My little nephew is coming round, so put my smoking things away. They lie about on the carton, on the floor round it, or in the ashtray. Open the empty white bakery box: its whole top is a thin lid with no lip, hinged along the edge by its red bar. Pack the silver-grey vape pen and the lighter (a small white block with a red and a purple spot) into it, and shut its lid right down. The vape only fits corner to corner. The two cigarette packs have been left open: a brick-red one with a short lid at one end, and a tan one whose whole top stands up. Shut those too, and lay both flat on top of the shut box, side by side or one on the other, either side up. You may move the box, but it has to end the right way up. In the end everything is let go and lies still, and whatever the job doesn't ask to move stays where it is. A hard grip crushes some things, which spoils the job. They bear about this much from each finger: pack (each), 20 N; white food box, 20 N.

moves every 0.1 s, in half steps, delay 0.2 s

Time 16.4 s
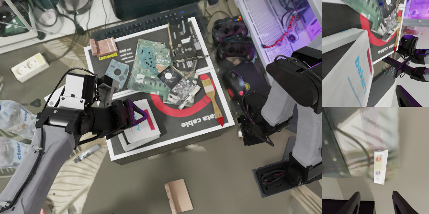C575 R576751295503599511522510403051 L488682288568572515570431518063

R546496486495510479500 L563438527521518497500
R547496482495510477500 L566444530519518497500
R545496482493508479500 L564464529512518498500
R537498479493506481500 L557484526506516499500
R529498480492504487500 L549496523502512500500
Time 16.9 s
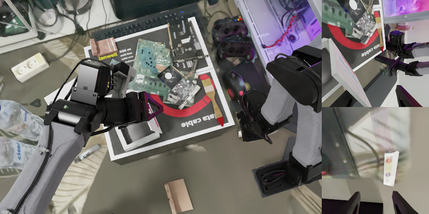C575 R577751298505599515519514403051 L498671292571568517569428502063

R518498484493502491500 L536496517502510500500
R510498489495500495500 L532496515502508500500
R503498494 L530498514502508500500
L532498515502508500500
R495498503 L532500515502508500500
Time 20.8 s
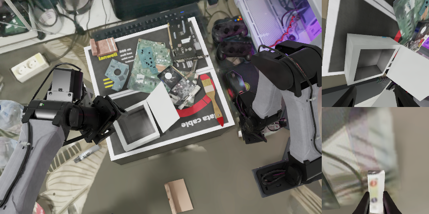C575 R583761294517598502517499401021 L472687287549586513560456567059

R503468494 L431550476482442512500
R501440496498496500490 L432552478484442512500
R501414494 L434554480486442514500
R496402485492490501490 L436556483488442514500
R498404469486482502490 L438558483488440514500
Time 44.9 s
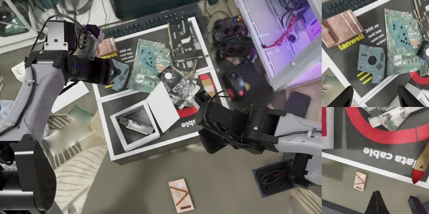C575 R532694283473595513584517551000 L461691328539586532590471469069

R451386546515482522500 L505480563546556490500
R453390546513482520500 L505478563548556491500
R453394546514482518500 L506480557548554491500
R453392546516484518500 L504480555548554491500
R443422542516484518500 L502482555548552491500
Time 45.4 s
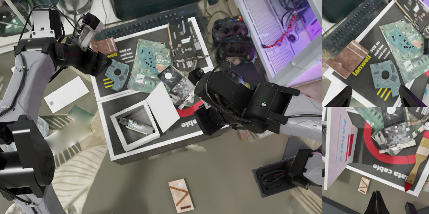C575 R526680292467593515580520556000 L457691339548580536578480441072

R436450539514486518500 L503482553548552493500
R450468527510490516500 L509484534536540491500
R457460520512492518500 L512488530534540491500
R461442519515494524500 L512492530532540490500
R461434519516496527500 L512494526528534490500
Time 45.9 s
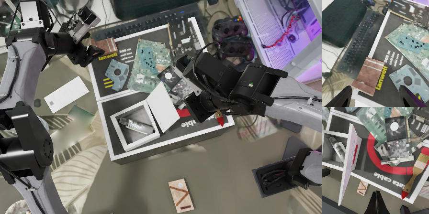C575 R521679298469594513578517561000 L453691349557571541559499419072

R461436519514496526500 L512508512516526488500
R461436519514496526500 L516514498506518485500
R465440517515498524500 L520514499504514484500
R476454511512498518500 L520512499502512484500
R487468504506500513500 L518510499502510486500
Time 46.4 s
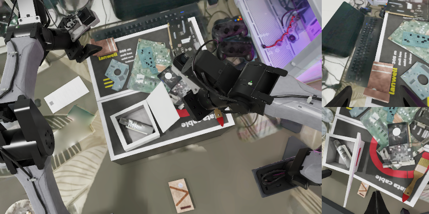C575 R517675299463591516575520563000 L452694353562567541549508413072

R494484501503500507500 L516508500502510486500
R498496500 L516508500502508486500
L516508500500508486500
L516502500500508486500
L516498498502506486500
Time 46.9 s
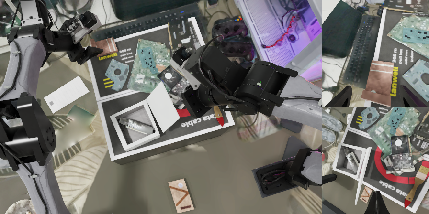C575 R516671300458589519574522563000 L452698354563567539547508412072

L517494496502506484500
L517492494500506484500
L517492494500506484500
L517492494500506486500
L515494496500504488500
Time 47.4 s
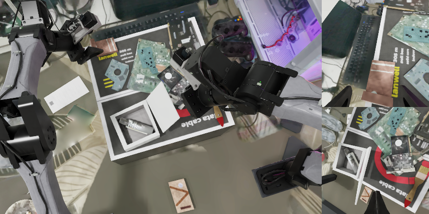C575 R516671300458589519574522563000 L452698354563567539546508411072

L512498498499504490500
L508500497499502494500
L504502499
hold
hold
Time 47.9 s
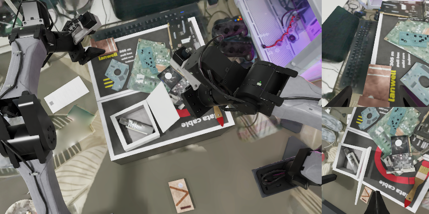C575 R516671300458589519574522563000 L454698354568563537544505410072

hold
R493520503497498493507 L500510502
R486538510494498489500 L500520502498500500500
R480556515492496483500 L497532504
R480572515491496478500 L497540504496500499500
R469558504493496481500 L497538508496500501500
R455534490494496485500 L497530510
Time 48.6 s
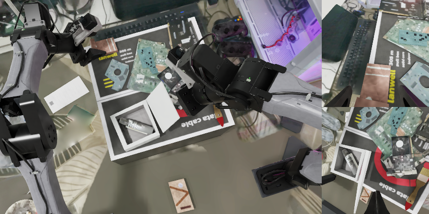C575 R513676302462591516575520563000 L454702353569563535544502410072

R444510480495498489500 L497524510
R444502470496500485500 L495522505500500502500
R450510467493504481500 L495516505
R456520465493506477500 L497510506
R462534468492508475500 L495504505502500502495
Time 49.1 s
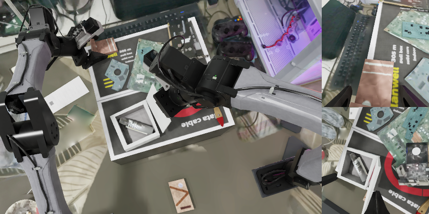C575 R500675300462592512572521566000 L454707353569564534544500410072

R466542469492508473500 L495500507504500503495
R466552471494508471500 L495500505504500503494
R468560471494508471500 L495500503502500502494
R470566471496508471500 L497502504502500502494
R472568472496508471500 L497502504502500502494
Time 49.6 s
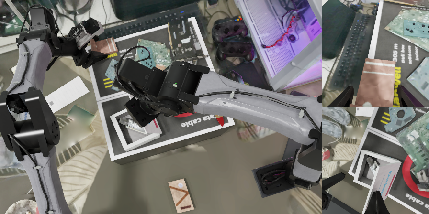C575 R486676293467594508572520566000 L454708354569564534544500410066

R479578477496508473500 L498502502502500502494
R486588482498508473500 L498502502502500502494
R498594488497508475500 L498502502502500502494
R499592490499506478500 L498502502500500500494
R501582492501506482500 L498502500500500500494
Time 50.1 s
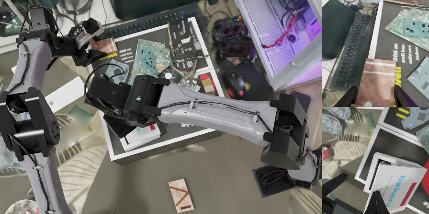C575 R476684288474596505574517565000 L454708354569564534544500410055

R495572493502506484500 L498502500500500500494
R493562495504504488500 L500502500500500500494
R492558499506504489500 L500502500500500500494
R498550502505504491500 L500502500498498500495
R501542504505504491500 L500502498498500500507
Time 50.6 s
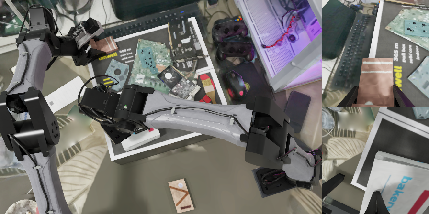C575 R474694285479598503575514564000 L454708354569564534544501410050

R505536505505504491500
R507536505506504489500
R509536505506504489500 L500482502
R509536505506504489500 L500466502
R512532504503504490500 L500444500
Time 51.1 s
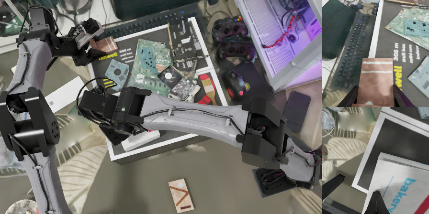C575 R473695285479598504575514564000 L454708354569564534544501410050

R510522503503504492500 L501430496
R508488503 L501430494
R508466503 L501434492
R525448508 L501450490
R545438509499504496500 L501464490
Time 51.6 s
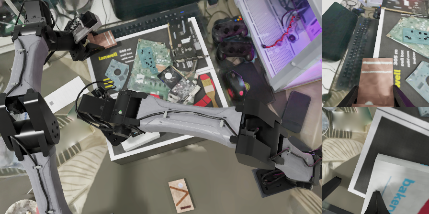C575 R473697285481598506577511563000 L453701356569564534544501410050

R575446511497508493500 L510460471502500500500
R593440513498510498500 L519452454
R602434521500514502500 L528442431508500499500
R595434528501516506500 L533416440522500501500
R585440528501514508500 L536406447528500502500
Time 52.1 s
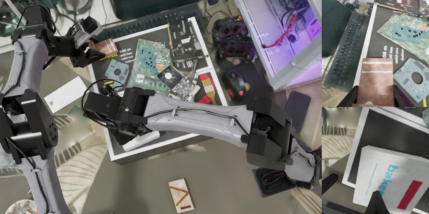C575 R481694286486599506579507561000 L455703348570566529544492410050

R579448526501514508500 L541410451530500502500
R579452526501514508500 L548424446528500502500
R581454524503514510500 L551436441524500501500
R581452524503514510500 L549440438522500501500
R581452524503512510500 L545440440524500501500
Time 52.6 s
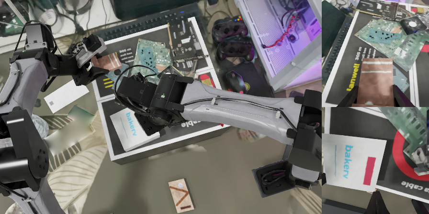C575 R499689290488599507584506553000 L460696332570564532544497410050

R579454524503512510500 L545442438524500501500
R582458522503512508500 L546444436524500501500
R584460518503510508500 L546448436522500501500
R584462518503508508500 L546450436522498501500
R561468509501504506500 L544454434522498501500
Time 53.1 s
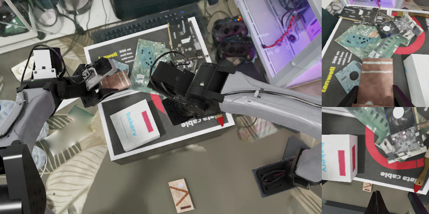C575 R514684295487599509590508544000 L468692316570563535543502410050

R534476501 L544456432520498499500
R517484492499494504500 L542458433520498499500
R516488490500492502500 L542460433520496499500
R516488490500492502500 L528466458518496501500
R516488490500494502500 L525472463516496500500
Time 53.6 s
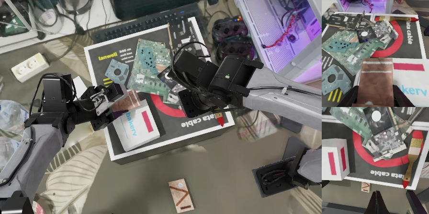C575 R522681298485598511592509539000 L477688298570561537542507410050

R511486492499494504500 L523478469514496500500
R507488493 L526484457512496500500
R505494495 L520480471512496498500
R503502496 L512488488508496499500
R502504498 L507498497504496499500
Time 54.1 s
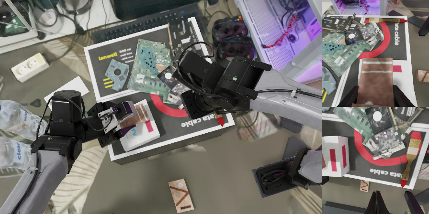C575 R523679298483598513590510542000 L481688289570561538542509410050

L507506495502496500500
L509512493500498500500
L509516491
L509518493498498500500
L507516493498498500500
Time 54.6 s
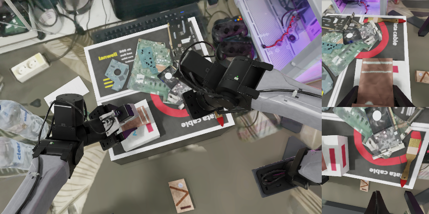C575 R523679298483598512590510542000 L482689289569561538543508410050

L509514493
L507508495
L507502495
L507498497
L507498497
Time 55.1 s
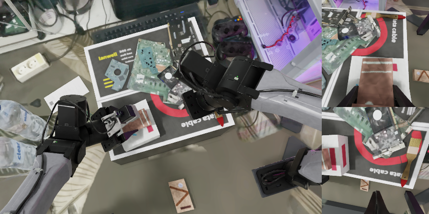C575 R523679298483598512590511542000 L482692288569563536543504410050

L507498497
L507498497
L505496497
L502492500
L501488504
L501488504
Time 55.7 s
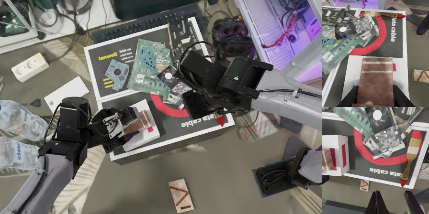C575 R523679298483598512590511542000 L483693288569563536544504410050

L502490502
L500494500
hold
hold
hold
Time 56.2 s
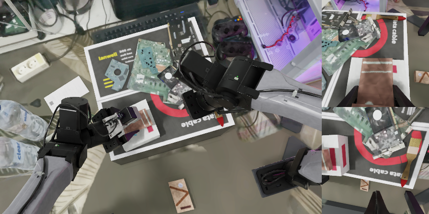C575 R523679298483598512590511542000 L483692288569562538544507410050

hold
L500508498496500501500
L500514498494502501500
L500522498492502503500
L500528500490502503500
L500532500488502502500
L500532500490502503500
L500522502492502503500
L499514504496502501500
L501512504
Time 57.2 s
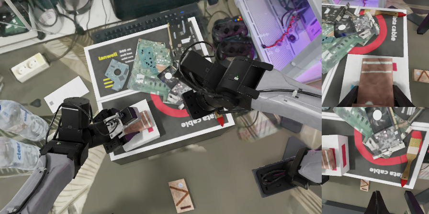C575 R523679298483598512590511542000 L483695288568564536544503410050

L501510504
L499510504496502501520
L501510504496502501520
L501506504498502502512
L501500506
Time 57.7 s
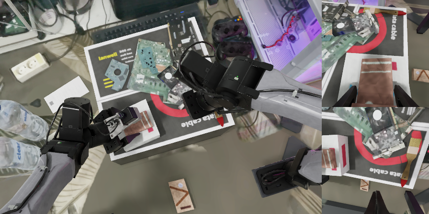C575 R523679298483598512590511542000 L483696287568564534544501410069

L499500504
hold
hold
hold
L500484498506500501500
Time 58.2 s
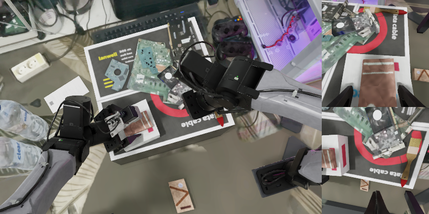C575 R523679298483598512590511542000 L483696288568564534543502410069

L500466498512500500500
L500440498522502499500
L502416498533502499500
L516426476524498499500
L531450454512492504500
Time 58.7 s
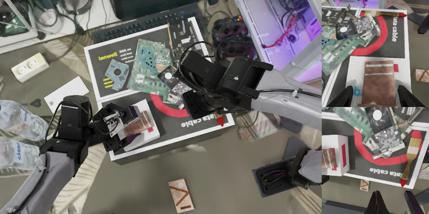C575 R523679298483598512590511542000 L483690289569561539543510410069

L540488431491486505500
L537518423477478507500
L531534426469468508500
L528540429465462507500
L524544435465458507505
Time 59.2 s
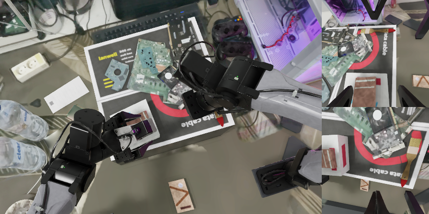C575 R523679298483598512590511542000 L493681280568561542541516410069

L519550440463452507505
R477500495498502502514 L512560447461448506500
R455500491495502503506 L509566453461444505500
R429500488491502507500 L503576464459442504500
R410494483490502511500 L501586468457442504500
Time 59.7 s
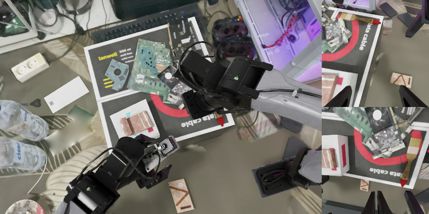C575 R523679298483598511590511541007 L503688266558572537553501415073

R402490480490504515505 L497588475461440503500
R400488478490504515505 L501582478466442499500
R400490478490506515505 L507574481470442498506
R400492478488506514500 L513568482472442496506
R400492476488506514500 L517564480474440496500
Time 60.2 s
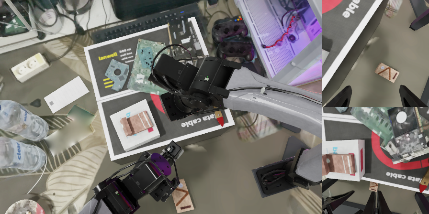C575 R507680295479598506590517540005 L506705256542586528576484437076

R400492478488506514500 L519560479476440497500
R400498476486504512500 L525554479478440497500
R403504474486504510500 L531548480480438495500
R428532478486502502500 L538542485483438493500
R454558479487502492500 L540542486482438495500
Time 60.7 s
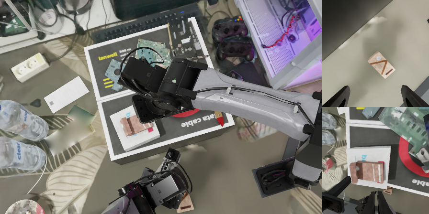C575 R489680292472596501589525537006 L508720247528594519591480465079

R476548482489500492500 L536544485482438497500
R482524487492500497500 L533546484482438499500
R482498487 L526550486482440501500
R481490489 L522554485481440503500
R483490490 L518556486481444505500
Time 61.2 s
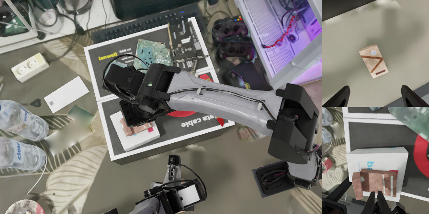C575 R485689291477597496591523536006 L514729241520597513598481494079

R483492490 L516554486481452505500
R487496492 L510548487483458504500
R493502493 L503542490487470504500
R499506496 L499536492491480505500
R500506498 L499530494495486503500
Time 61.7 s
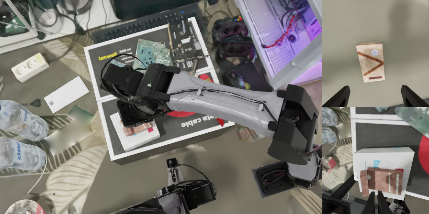C575 R483687290475597495590526536006 L518741239511599506596488524079

L499524496495490503500
L497522495497490504500
L498522498497492504500
L496524497497492504500
L495524495497492504500
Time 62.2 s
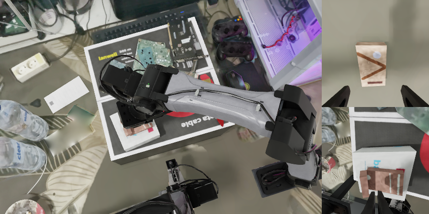C575 R483688290476597494590525535006 L519745239509600504596491528079

L493518495497494504500
L493510495498494502500
L494506497
L494506497
L494506497
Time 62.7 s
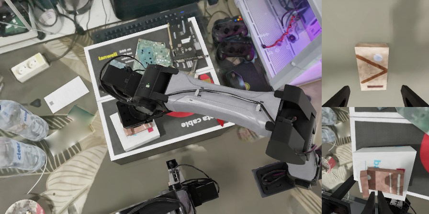C575 R483688290475597494590525535006 L519747239507600504596492529079

L494506497
L492506497
L492504497
L492504497
L492502497
L490502497
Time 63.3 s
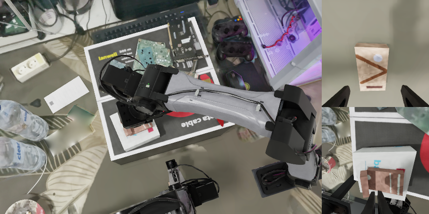C575 R483688290475597494590525535006 L519748239508600504595492531079

L490502497
L490502497
L492502497
L494502499
hold
hold
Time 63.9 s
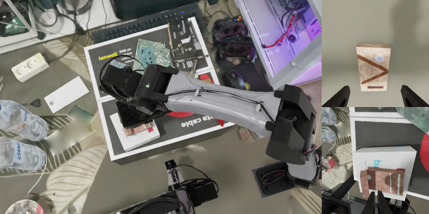C575 R483688290475597494590525535006 L519748239507600504595492531079

R499510494501500496500 L498512498499500504500
R500520488499500494500 L500524498
R500528488499500492500 L502532498499502506500
R503532492497500492500 L514530502499502504500
R504532501497502492500 L527526506
R505530505499502492500 L531524509500500498500
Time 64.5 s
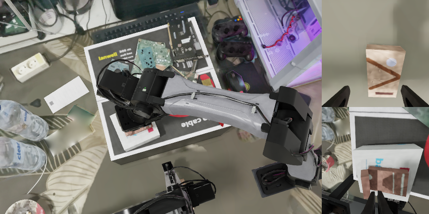C575 R482690287478597493590523537006 L515753237501600501595499531079

R503528505499502494500 L525526506500500500500
R503526505499502494500 L525528506500500502500
R503518505 L520530503
R503512505 L506534499497500506500
R501508504500502498518 L491524495497500508500
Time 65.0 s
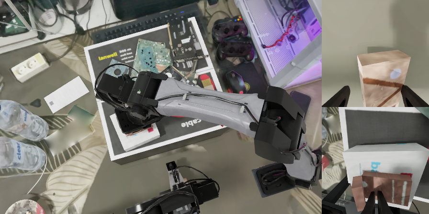C575 R483695287482598492591520536006 L519758238502600501595498530079

R501506506500502498518 L492512497497500508500
R503508505500502498509 L504498503
R505510505 L508496503
R505510505 L508496503
R506510503 L508496503
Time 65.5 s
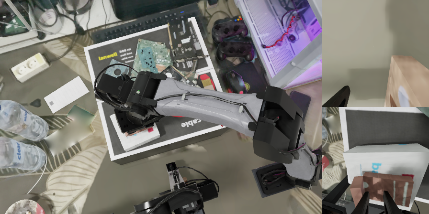C575 R482695287481598492591521536023 L518762237499600500595500530079

R506508503500500498513 L504496503500500502495
R504508501500500498513 L496498499499500504495
R504508501501500496507 L492500497499500504494
R508508499 L496500499500500502494
R508508501 L500500500500500500494
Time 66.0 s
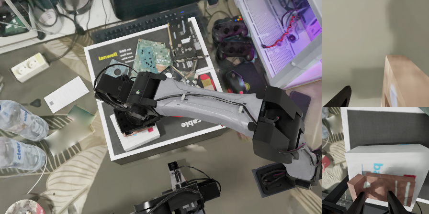C575 R482695287480598491591521536035 L519762237499600500595501530074

R508508501 L502500500500500500494
R508508501 L500500500500500500494
R508508501 L500500500500500500494
R508508501 L498500500500500500494
R508506501 L500500500500500500494
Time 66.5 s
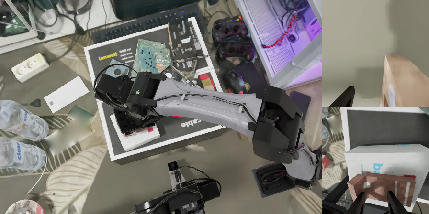C575 R482695287480598491591521536035 L519761237499600500595501530062

R506506501 L498500500500500500494
R506506501 L500500500500500500495
R506506501
R506506501
R506506501
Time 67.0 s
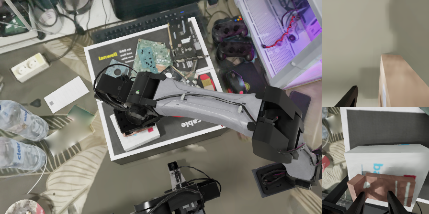C575 R482695287481598491591521536035 L519761237499600500595501530054

R506506501
R506506501500500498510
R506506501500500498510
R508506499499500496506
R514508502
R514508502
